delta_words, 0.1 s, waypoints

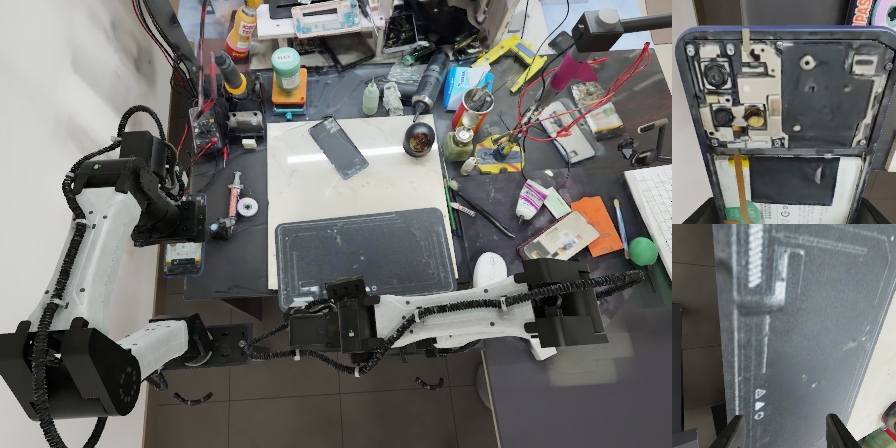R 12 784 125, -8 88 48, -19 -48 86, 47. L -291 732 223, 1 100 -1, 100 -1 6, 75. Camera 864, -1 95 32, 100 1 0

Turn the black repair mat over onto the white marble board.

R right 5 down 1 tipaway 13 cw 6 tipleft 3 close 1 L right 0 tipaway 0 close 18
